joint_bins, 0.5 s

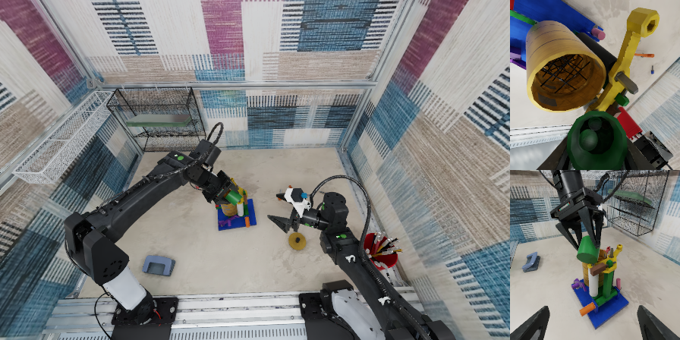R joints 7 56 26 15 -57 -12, 257 -130 221, 42 89 -15, 90 -43 -2, 82. L joints -33 103 99 -63 25 -74, 311 17 204, 4 -55 -84, 58 -67 47, 43. Camera -45 -60 794, 62 -1 -78, -3 -100 -1

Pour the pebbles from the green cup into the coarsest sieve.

128 128 128 128 128 128 230 145 132 116 137 174 129 0
